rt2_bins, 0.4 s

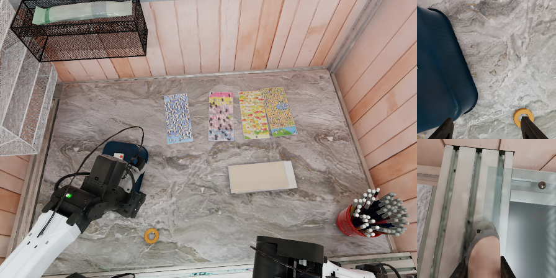R -21 -496 20, 5 -54 -84, -100 -9 0, 30. L 248 179 135, 30 -17 -94, -53 -85 -2, 66. Camera 55 -32 861, 43 -2 -90, -7 -100 -1

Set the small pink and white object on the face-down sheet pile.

0 129 137 170 127 128 128 255 63 118 98 126 128 88 47
